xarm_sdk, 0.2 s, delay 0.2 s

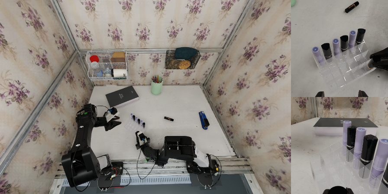R 199 113 71, 89 46 -5, 46 -89 0, 19. L 242 235 184, 34 -76 -55, -91 -41 0, 35. Camera -135 70 879, 64 -2 -77, -2 -100 1
right.set_servo_cartesian([198.8, 112.6, 70.7, 174.5, -87.3, 33.0])
right.set_gripper_position(175)
left.set_servo_cartesian([241.9, 235.4, 184.4, 179.9, -56.5, -65.9])
left.set_gripper_position(316)

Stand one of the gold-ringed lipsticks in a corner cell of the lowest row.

right.set_servo_cartesian([197.5, 112.8, 69.0, 164.5, -86.9, 43.0])
right.set_gripper_position(365)
left.set_servo_cartesian([241.8, 235.4, 184.5, 179.8, -56.5, -65.8])
left.set_gripper_position(319)
